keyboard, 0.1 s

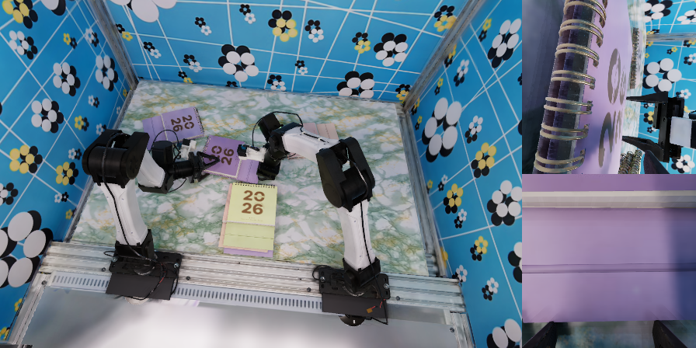R 30 868 516, -29 95 8, 20 -2 98, 70. L -142 850 523, 87 31 38, 31 -95 7, 52. Camera 883, 2 87 50, 100 -3 0

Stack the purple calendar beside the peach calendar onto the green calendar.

R> a1 w1 L> d1 r7 w1 k1 q5 j1
